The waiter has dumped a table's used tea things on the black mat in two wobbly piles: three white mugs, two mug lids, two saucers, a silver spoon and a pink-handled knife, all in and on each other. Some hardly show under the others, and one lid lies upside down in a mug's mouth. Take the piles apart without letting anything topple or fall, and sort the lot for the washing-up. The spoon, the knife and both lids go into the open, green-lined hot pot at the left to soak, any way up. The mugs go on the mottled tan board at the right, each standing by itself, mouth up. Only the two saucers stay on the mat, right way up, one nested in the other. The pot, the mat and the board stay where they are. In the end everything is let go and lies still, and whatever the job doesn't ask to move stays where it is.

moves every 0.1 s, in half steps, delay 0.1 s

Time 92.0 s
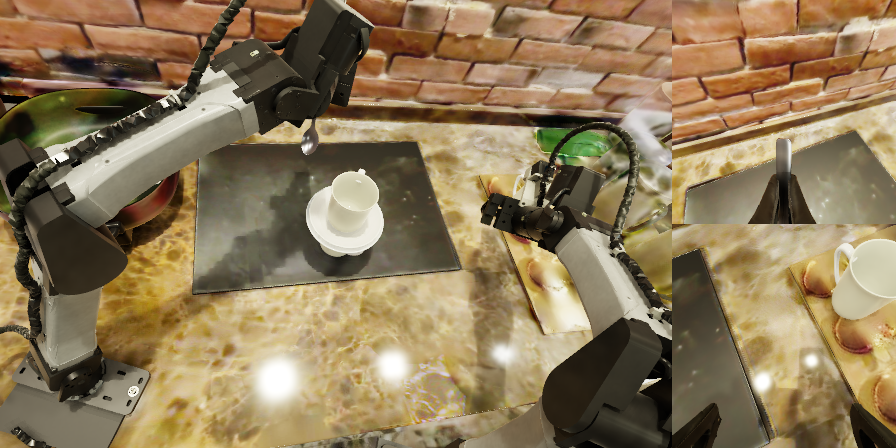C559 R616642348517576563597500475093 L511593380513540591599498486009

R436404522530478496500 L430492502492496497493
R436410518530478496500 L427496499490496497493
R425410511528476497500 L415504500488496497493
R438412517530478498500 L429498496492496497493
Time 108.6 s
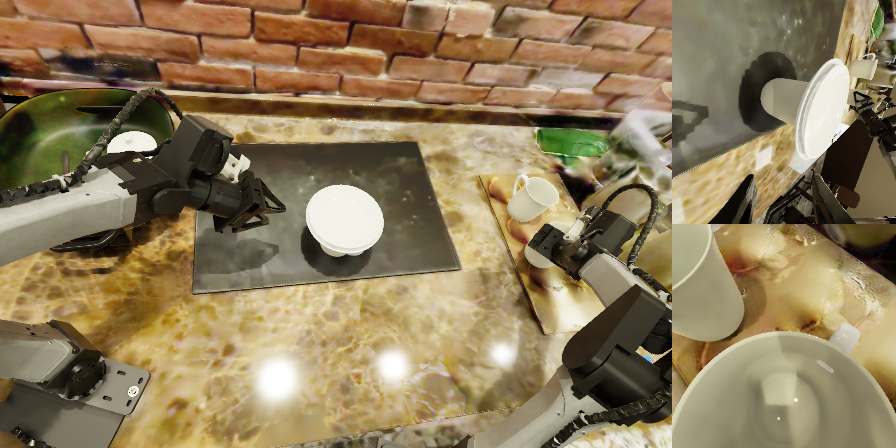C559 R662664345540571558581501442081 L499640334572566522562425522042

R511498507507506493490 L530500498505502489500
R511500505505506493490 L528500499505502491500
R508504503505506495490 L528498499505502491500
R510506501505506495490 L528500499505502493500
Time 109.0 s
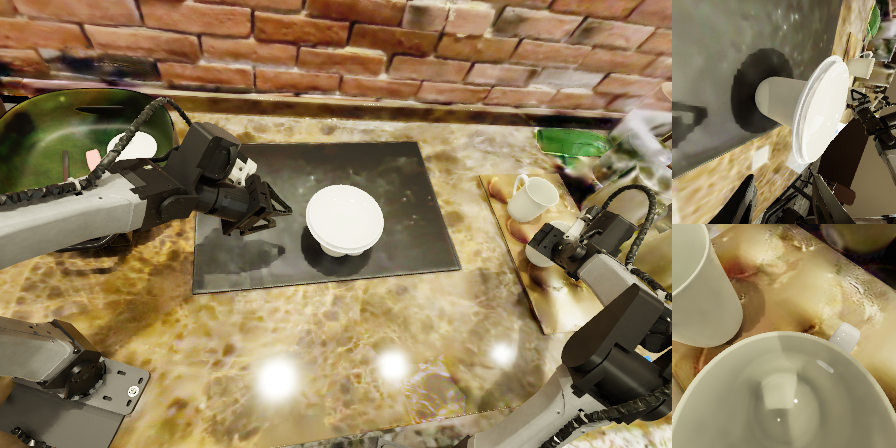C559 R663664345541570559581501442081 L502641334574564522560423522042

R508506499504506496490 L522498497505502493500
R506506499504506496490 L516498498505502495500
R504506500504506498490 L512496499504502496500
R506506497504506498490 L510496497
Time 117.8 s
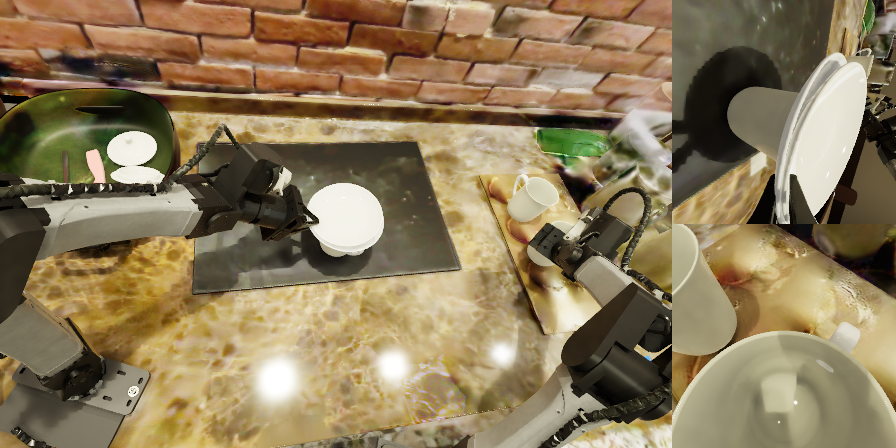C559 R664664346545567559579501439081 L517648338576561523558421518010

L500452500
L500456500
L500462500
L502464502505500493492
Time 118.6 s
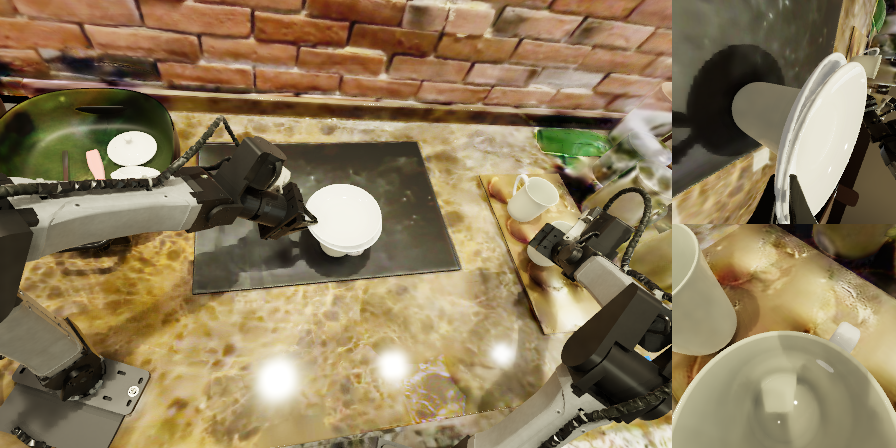C559 R664664346545567559579501439081 L516647337573565521561424521010

L509466507507500491492
L511468511509500489492
L513468511509500489492
L512468513509500489492
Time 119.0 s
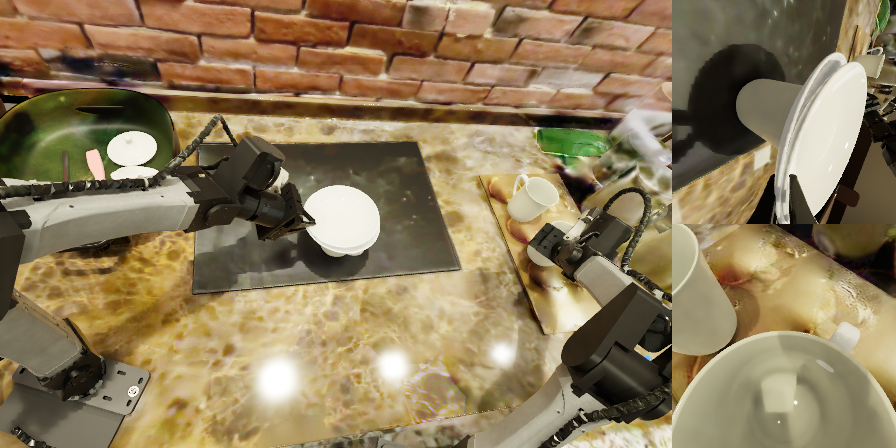C559 R664664346545567559579501439081 L515647336573566521562425522010

L513470511509500491492
L513470511509500491492
L513470511509500491492
L511472511509500491492
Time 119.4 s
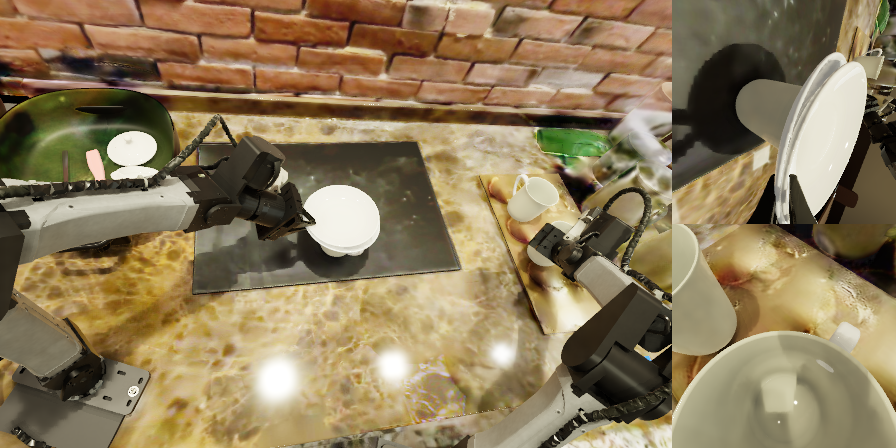C559 R664664346545567559579501439081 L515647336573565521561424522010

L511474509509502491492
L509480507507502493492
L506488503
L502496500
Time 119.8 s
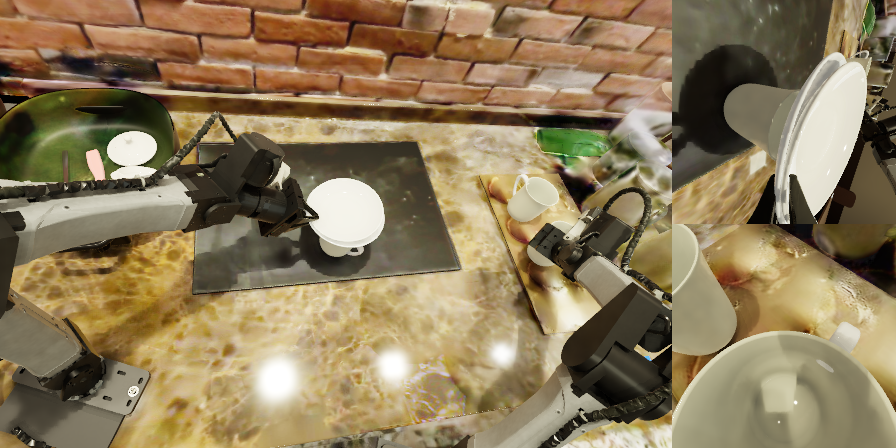C559 R664664346545567559579501439081 L517643338575561524558421519010

hold
L500504496
L500504496
L500504496
L500504496
L500504496
R500502498500500500514 L498490502
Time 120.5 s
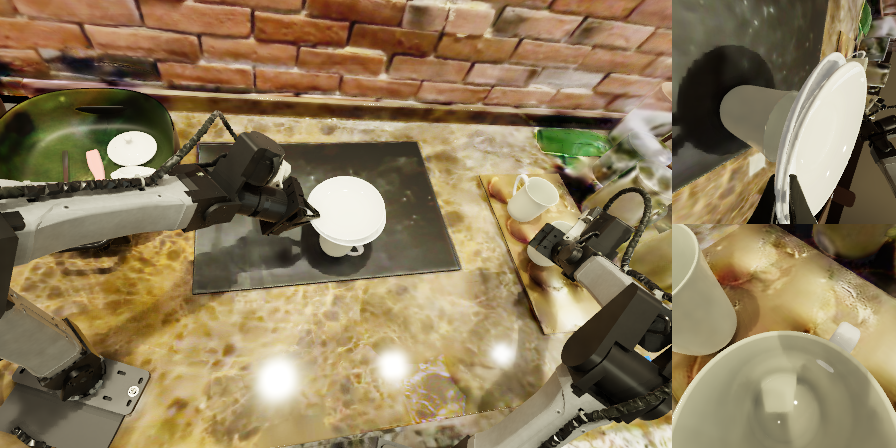C559 R664664346545567559579501439081 L517643338575561524558421519010

R500500498500500500514 L495476507
R493490491498500500512 L487468528498498502492
R495462495505498493500 L479466545498494502492
R495434493513498488500 L468484568498492502492
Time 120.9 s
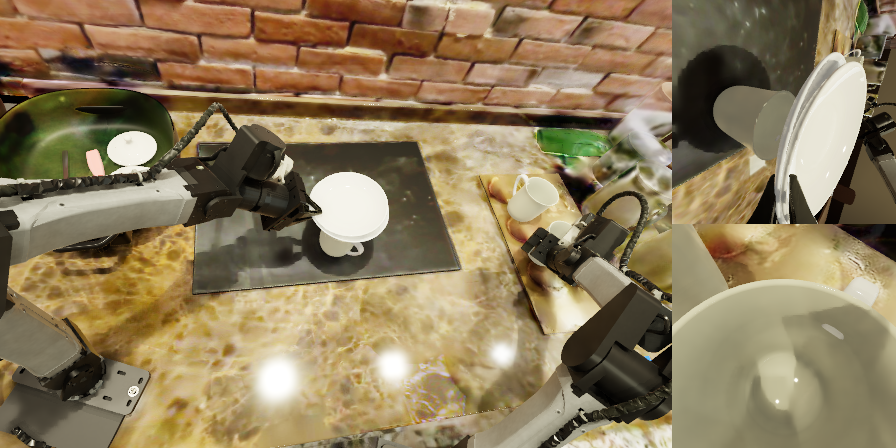C559 R661670342540574553579502439093 L517637341577559525557420517010

R493408489516498484500 L461510577496490504492
R500388498520498482500 L467532560493494507492
R500370504524496479500 L471558558489496509492
R498374500524494479500 L472568556489496509492
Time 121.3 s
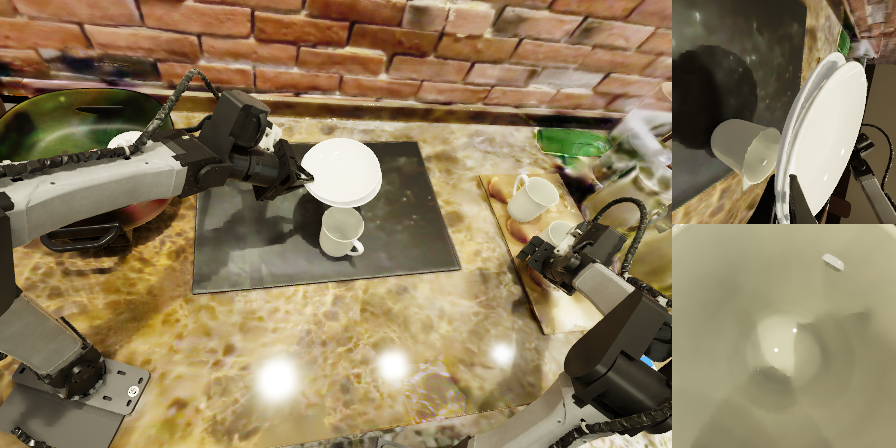C559 R656667336539576552579502438093 L511634353575558532555418518010

R496394496520492482500 L476562551491498507492
R480400498518486482500 L474564555493496507492
R462402502518478484500 L477564559494496503492
R467410508518480484500 L486552548
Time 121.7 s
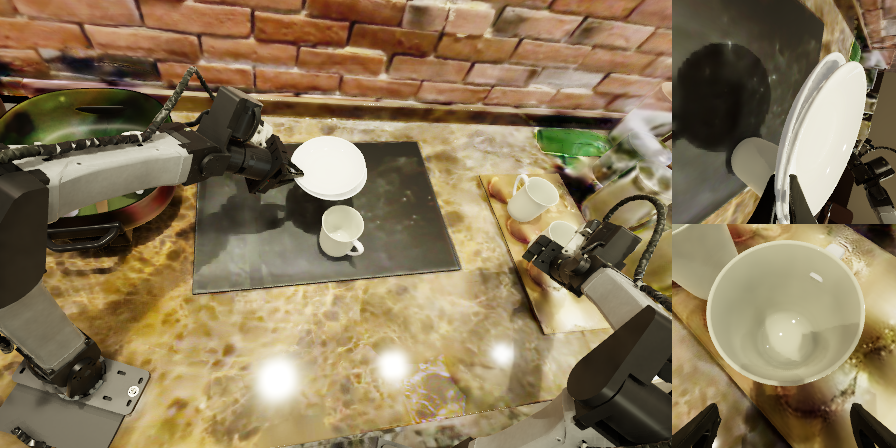C559 R653661332538576553580502440093 L507641360573560532557420522010

R457410513520476484500 L487556544498498500492
R444412523522470481500 L488556538498498500492
R438422523520470484500 L494550533
R431420528520466484500 L497552523498498500492
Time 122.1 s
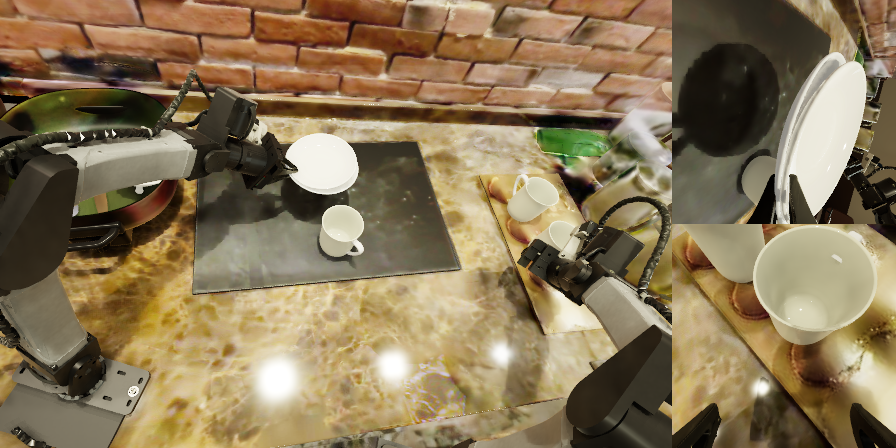C559 R642657328532576557585503448093 L504647368572560534556420522010

R429418531522466483500 L499550510
R421422528522464483500 L502550504
R414424526522464483500 L500558498494498503492
R415424528522464483500 L497570492491496505492
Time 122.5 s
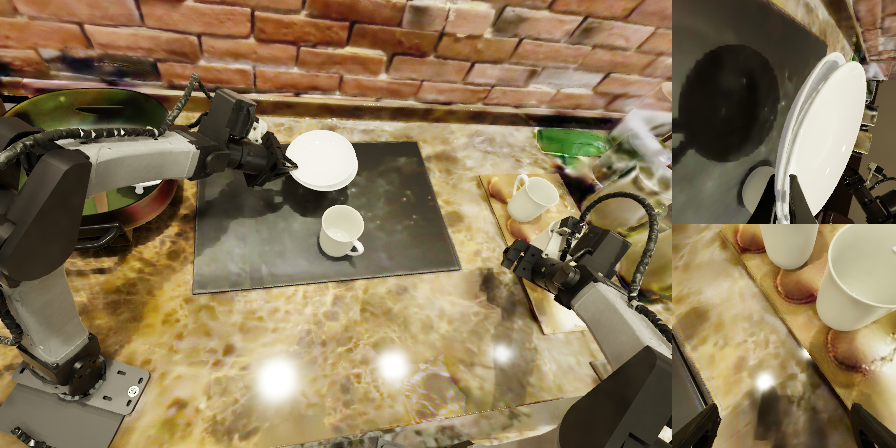C559 R629654328523576561592504460093 L505648370573557537554418520010

R415426528522464485500 L495578489489496505492
R441432529522472485500 L493572493489494505492
R441434525523472487500 L495568495489494505492
R434436524523470487500 L495566495491494505492
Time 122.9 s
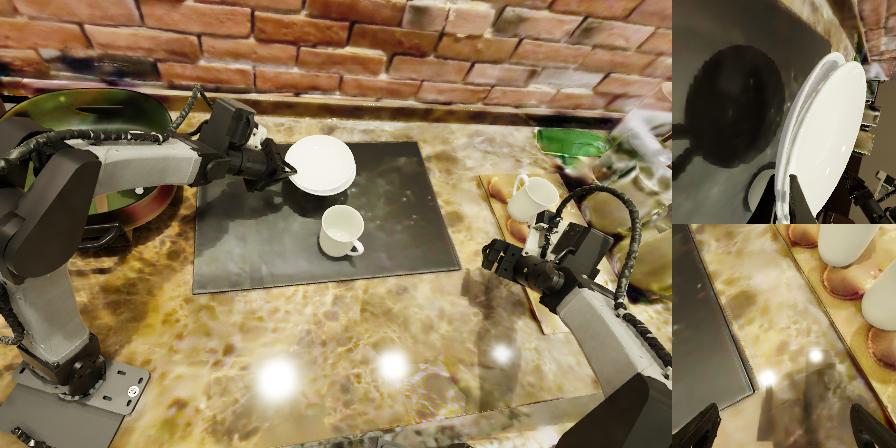C559 R617652328515575564596504472093 L505652370573558537554419520010

R416436522523466487500 L497568492491494505492
R435434526523472487500 L495566491489494505492
R436436524525472489500 L497566490489494505492
R434440522525470489500 L497566492489494505492
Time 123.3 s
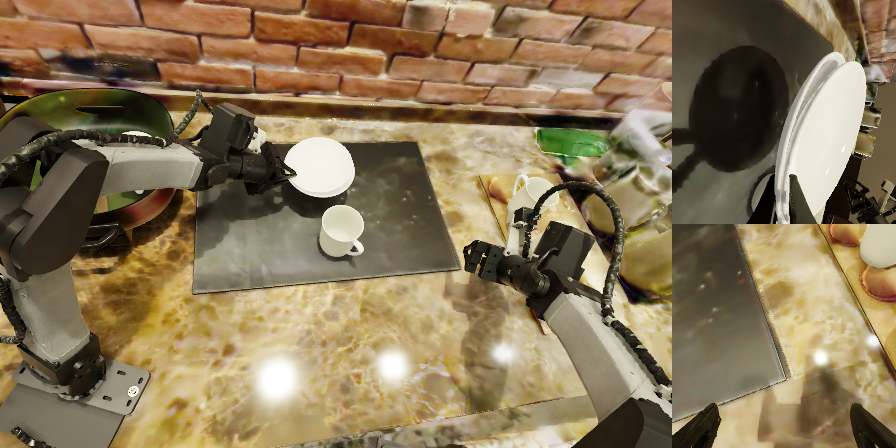C559 R606650327507575566599504484093 L504655370573557538554418521010

R417444516523466489500 L497568492489494505492
R434440522525472489500 L497566490489494507492
R434440520525472491500 L495568489489494507492
R430444518525472491500 L495566489489494507492
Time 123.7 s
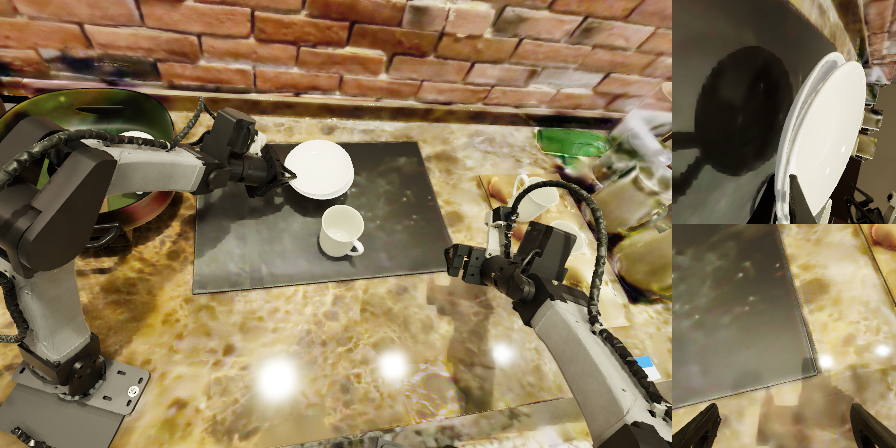C559 R594650326499575567600505496093 L505657370572557539554418521010

R419446516523468493500 L495568491489494505492
R411444515525466493500 L495570491489494505492
R411444515526466495500 L495572489489496505492
R419446514526470495500 L495570489489496505492
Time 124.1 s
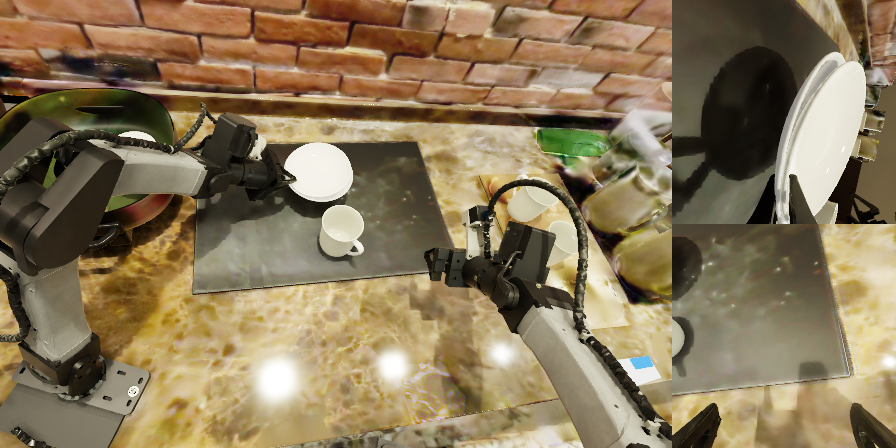C559 R583650325491575566600505508093 L505660370572557539554418521010

R417448514526470495500 L495568489489496505492
R415448514526470495500 L495566489489496505492
R425450515526472497500 L495564489489496505492
R423450517526472497500 L494564487489496507492
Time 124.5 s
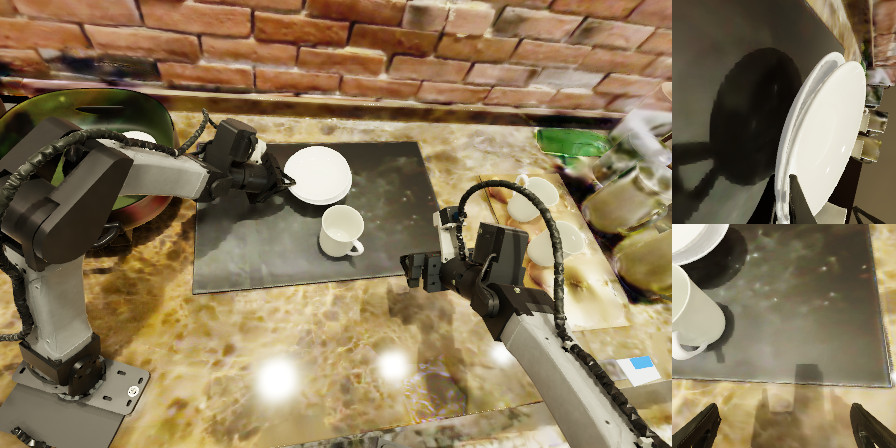C559 R569650322482575564597505522093 L505663370572557539553418521010

R420450518526472499500 L494564487489496507492
R424450519526474499500 L494562487489496507492
R424452521526474499500 L492562485489496505492
R428456525526476501500 L492562485489496505492
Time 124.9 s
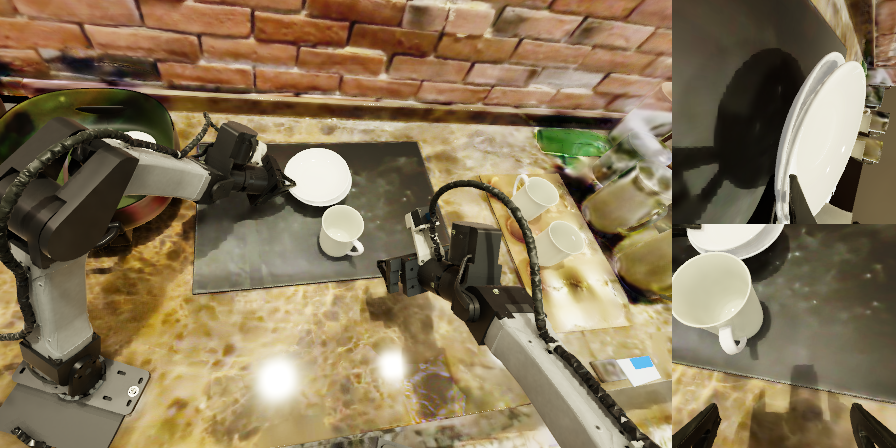C559 R557650321473575561593505535093 L505664371572557539553418521010

R429458529526476501500 L492560485489496505492
R445458533526482501500 L492558487489496507492
R454462540527484503500 L492554487489496507492
R459462547529486503500 L492554487489496507492
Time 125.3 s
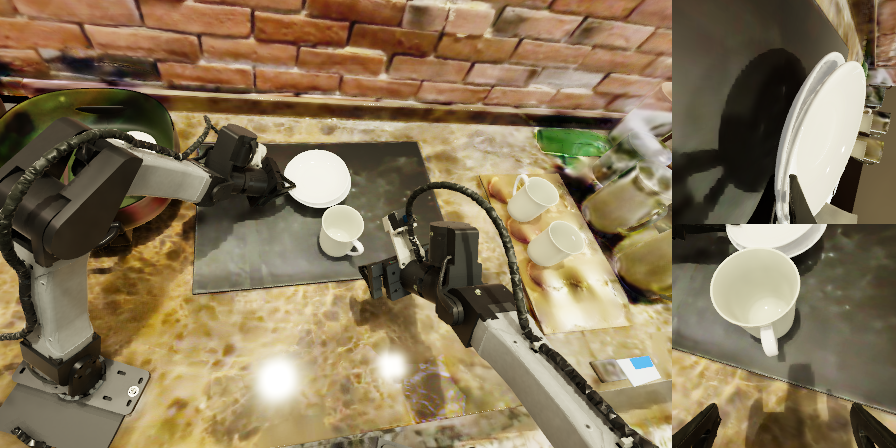C559 R549651319468576557590506543093 L505666370572557539553418521010

R459460549529488503500 L492554487489496507492
R459458549529488505500 L492554485489496507492
R464452551531488504500 L492550485489496505492
R468448552531490504500 L495532489490496503492
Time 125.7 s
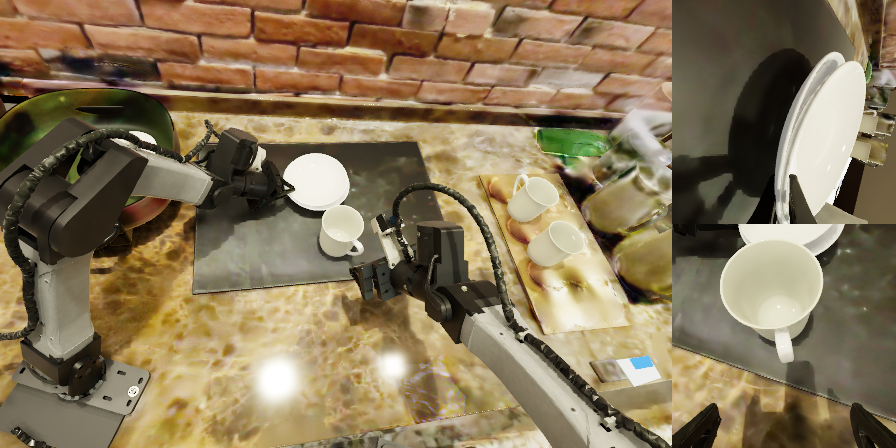C559 R545654320466576555589506546093 L504670370571559539555420523010

R466448552531490504500 L498510496
R464446553531490504500 L500500502
R466442554533490506500
R472438554533492506500
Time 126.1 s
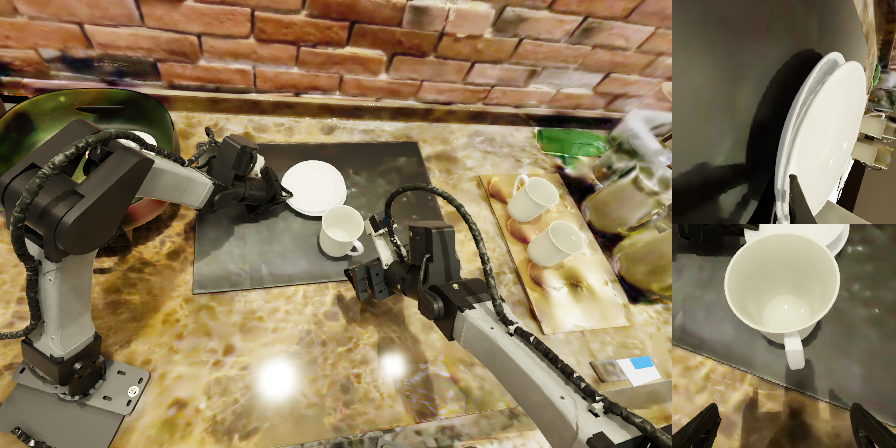C559 R543656320465577553587506548093 L504673369570561538555421526010

R478434553533494506500
R478434551533494506500
R480434549533494506500
R480434549533494506500
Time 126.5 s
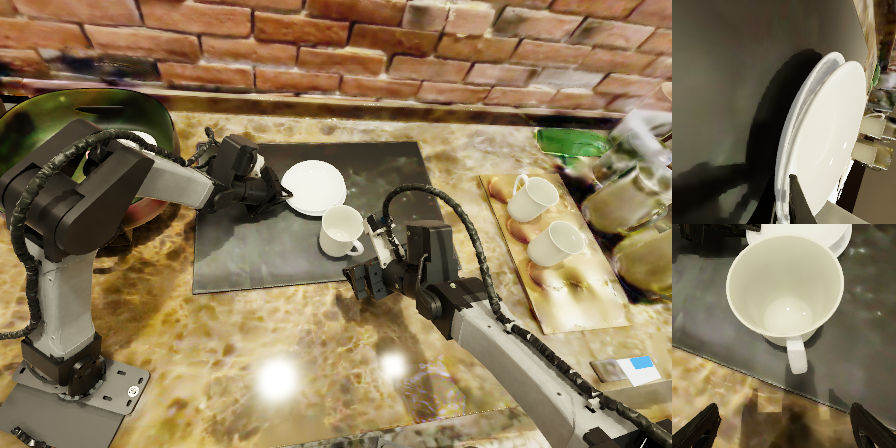C559 R542656321465576554587506549093 L504673369570561538555421527010

R481440545529494505500
R486452534525494503500
R491466523517496504500
R495482513510498503500
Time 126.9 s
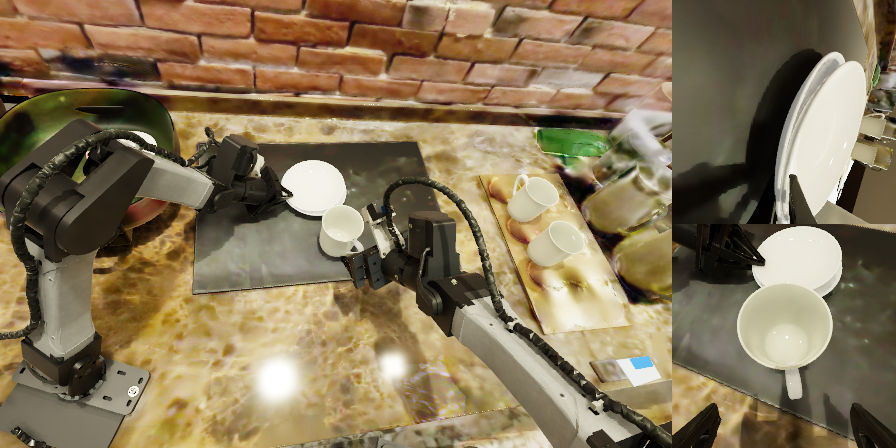C559 R540650326462570561586502551093 L504673369570561538555421527010

R496490504
R500494502
hold
hold
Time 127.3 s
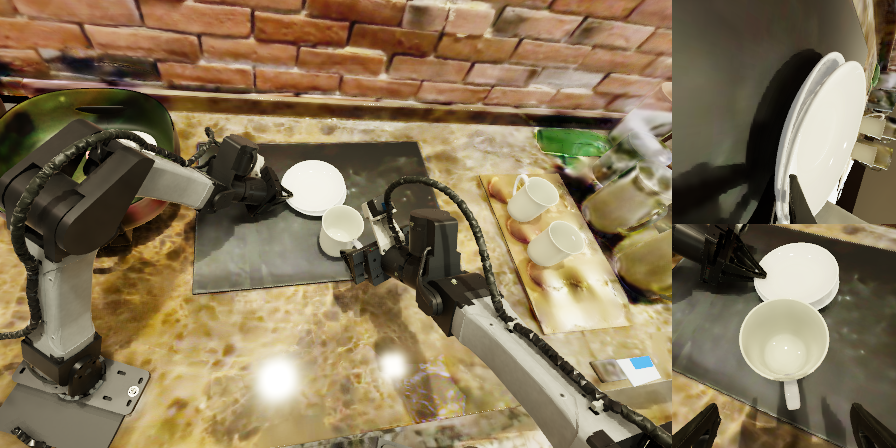C559 R540648327461567563586501552093 L504673369570561538555421527010

R502500496
R502500496
R502500496
R502502496
R502504496
R502506498
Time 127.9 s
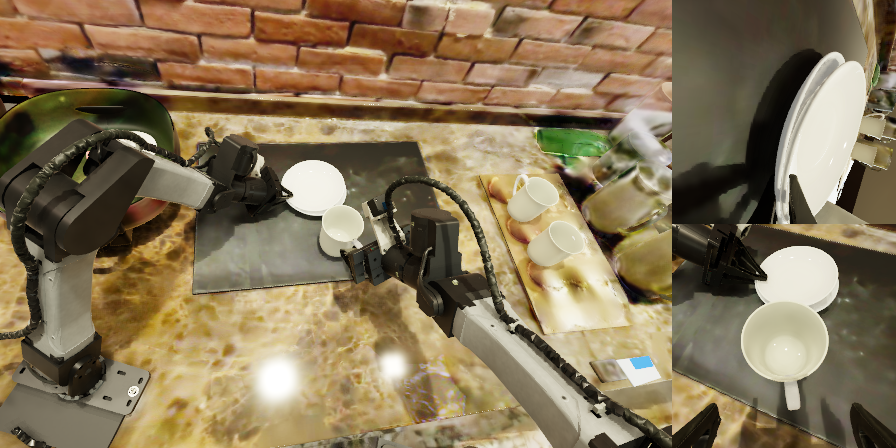C559 R540648327461567563586501552093 L504673369570561538555421527010

R502506498
R502506498
R502506498
R502506498
R502506498
R502506498
R493518511 L500498500500500502519
R487532524 L500496500500500502519
R480542535 L500494500500500502515
R475546545 L497502492
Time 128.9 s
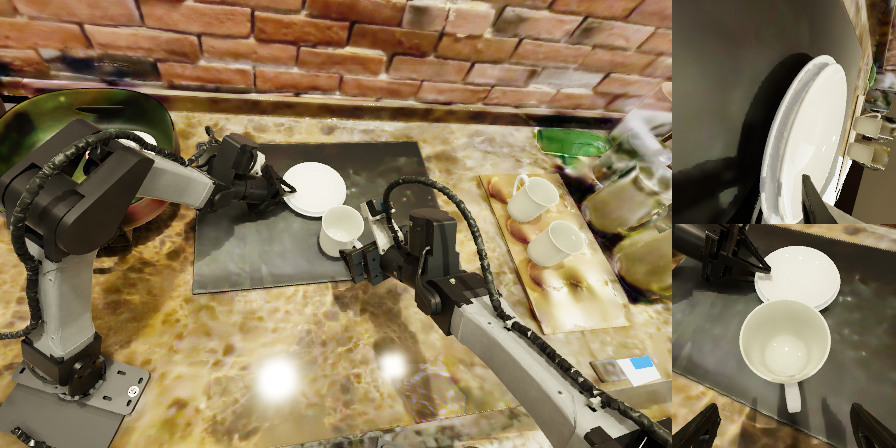C559 R539650328461568562585501552093 L505671370570559539554420525027

R474532549 L491498489
R474518555508502501500 L484494486
R477508557510502501500 L476486481
R478508555510504501500 L465480476
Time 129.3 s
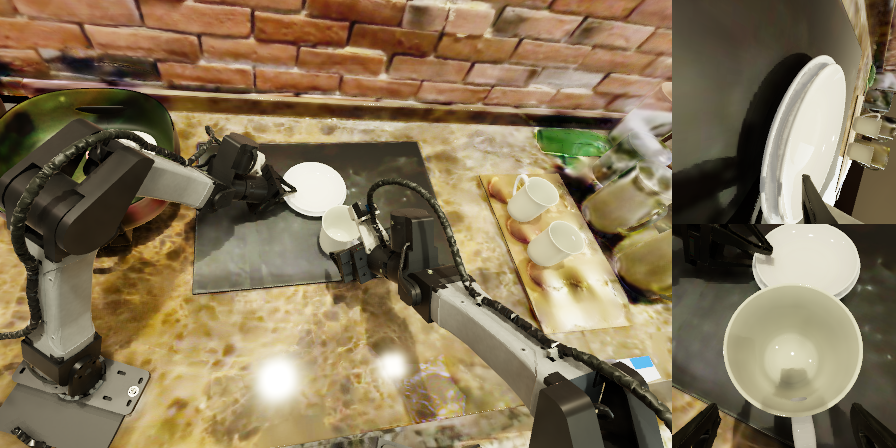C559 R535659332461570559585503553093 L505671370570559539554419525027

R482510549510504501500 L454468467494502503500
R483512542508504501500 L445466464495502505500
R485508540508504501500 L441460463493500505500
R487504540508504501500 L445458460491500507500
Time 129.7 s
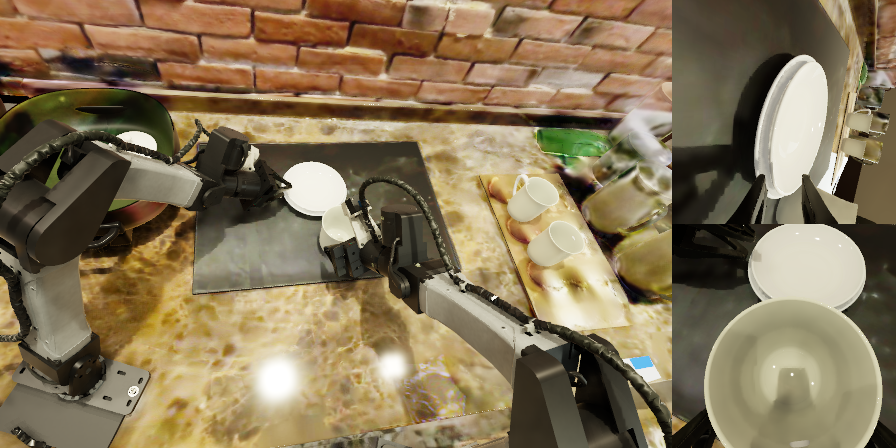C559 R534662335461570560585502553093 L501663368572556541552418522027

R488500534508502501500 L455486461485500510500
R489498529506502501500 L457502459481500510500
R491500527506502501500 L457514459479500513500
R491500525 L457512459479500513500
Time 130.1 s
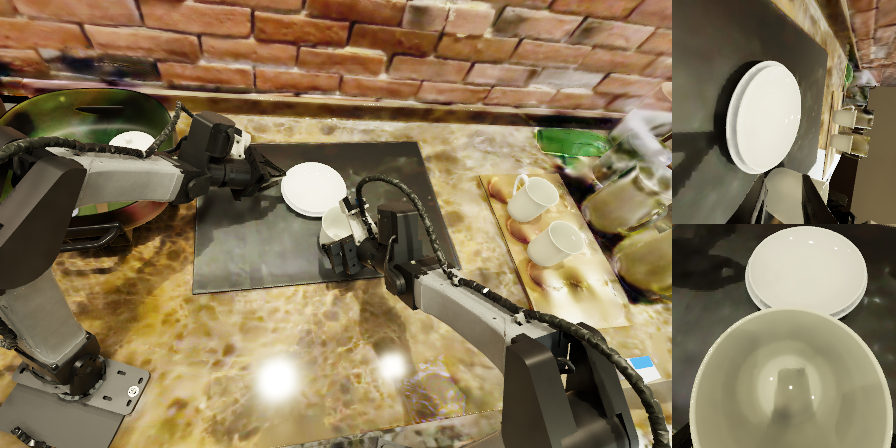C559 R533663338461569561585502553093 L497653367573554542551416519027

R491500523 L461510462481500510500
R492500521 L466512466481500510500
R492498521 L468518468481498510500
R492498521 L470516469481498510500
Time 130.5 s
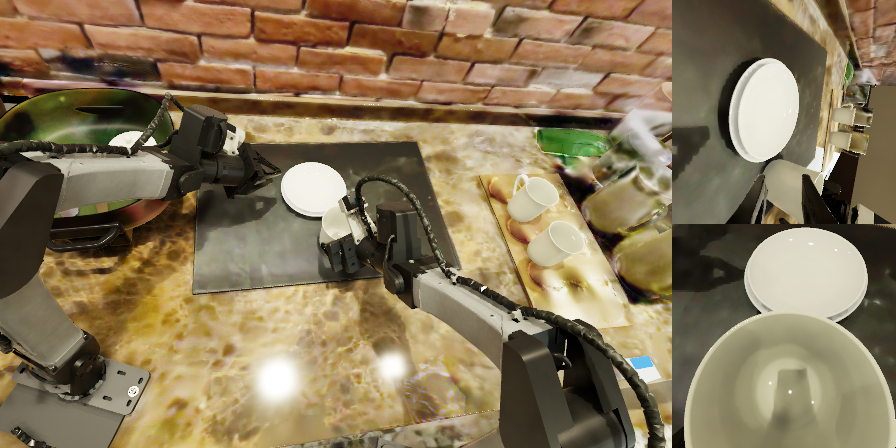C559 R532663338461569561585502553093 L495651365573555541552417520027

R492498521 L470508471485498510500
R494500517 L471504473485498508500
R497500510 L471504475487498508500
R499500506 L473506477487498508500
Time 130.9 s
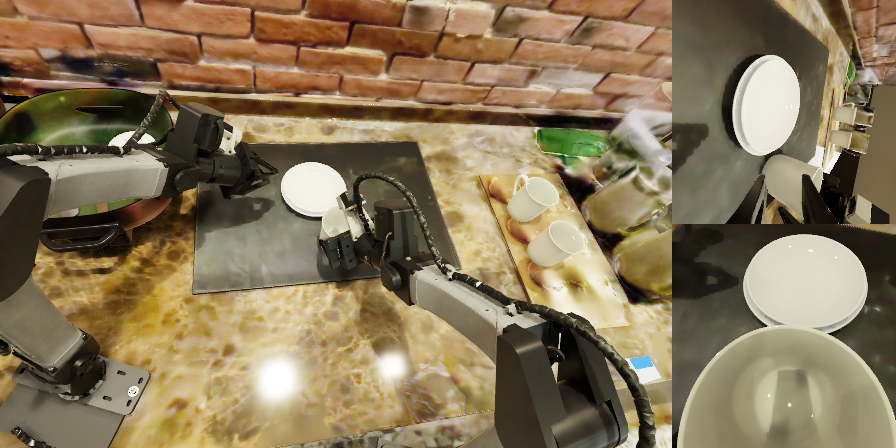C559 R531663340460568562585502552093 L493649364572556541552417520027

L477512479487498508500
L479514478487498508500
L480516480487498508500
L480516480487498508500
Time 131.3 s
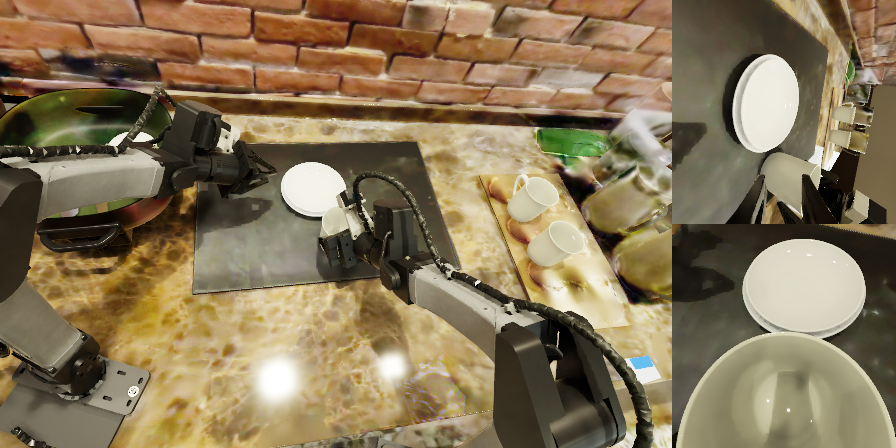C559 R531663341461567563585501552093 L493648363572556541553417521027

L480516482487498508500
L480516482487498508500
L482514484489498507500
L488514485491500505500
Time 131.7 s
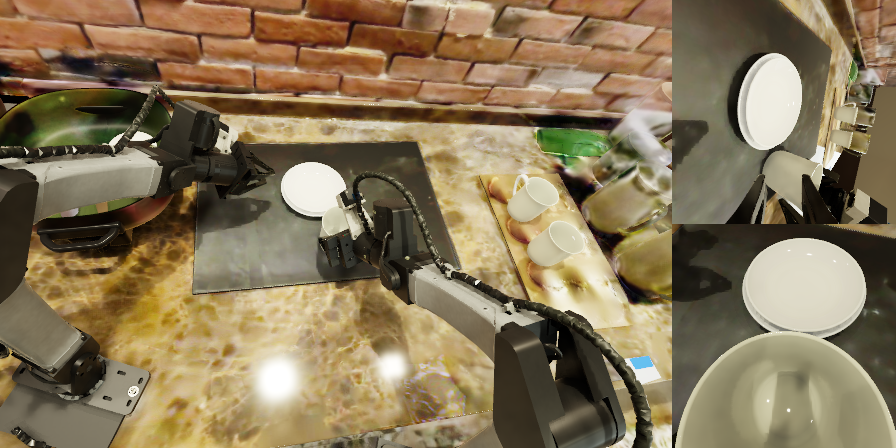C559 R531663341461567563585501552093 L491648362571558540554419523027

L493514489493500505500
L495512493
L498508496
hold
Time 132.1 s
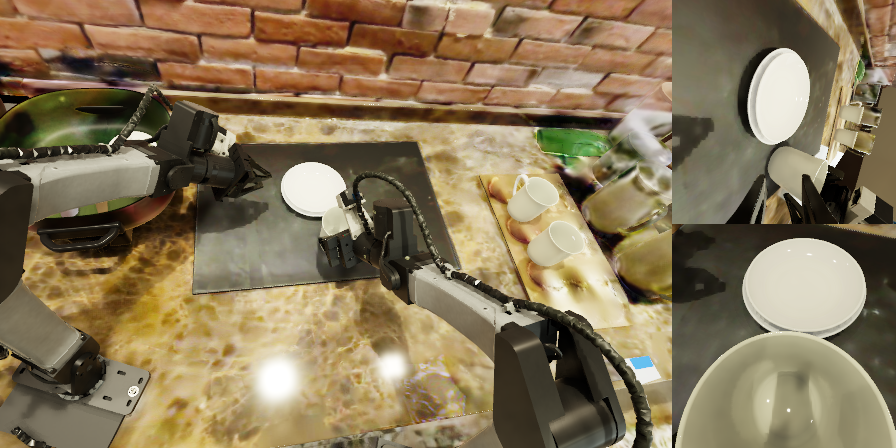C559 R531663341461567563585501552093 L490650361570561537555421526027

hold
hold
hold
R502500498498500498460
R502500498498500498460
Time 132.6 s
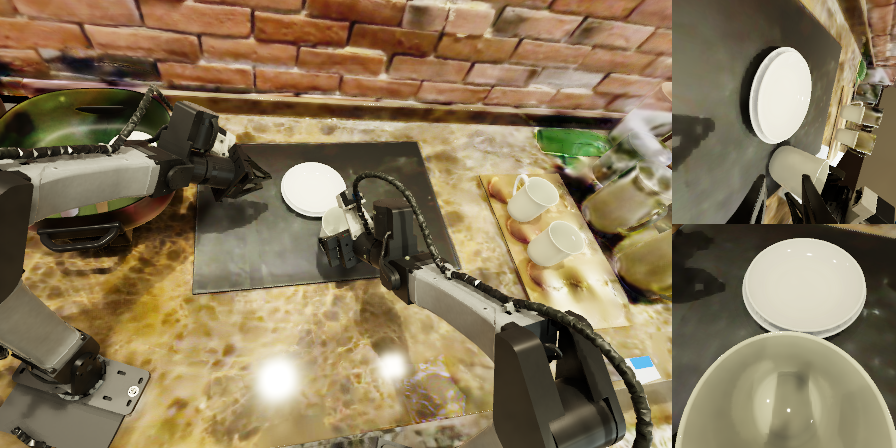C559 R531663341461567563585501552088 L490650361570561537555421526027

R502502498498500500460
R500500498500500500460
R502502498500500500460
hold
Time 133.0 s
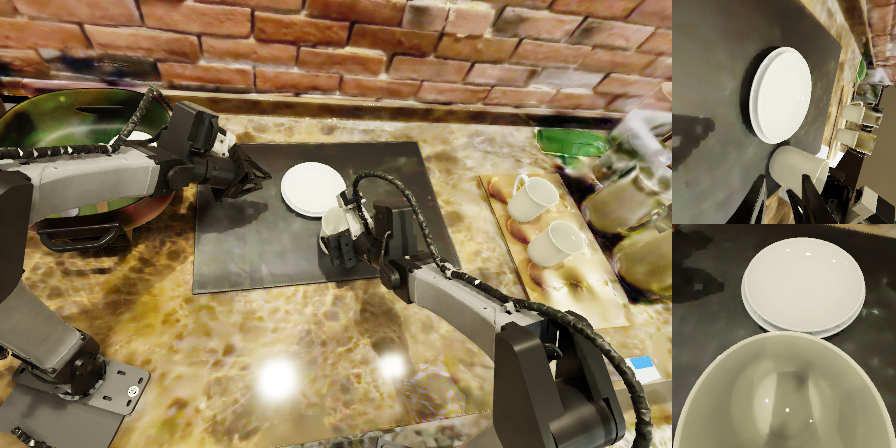C559 R531663341461567563585501552083 L490650361570561538555421526027

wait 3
R502486498
R502470498500502500490
R516450496500508500490
R532432494500514500490
R558424493502522500490
R576416499508526503490
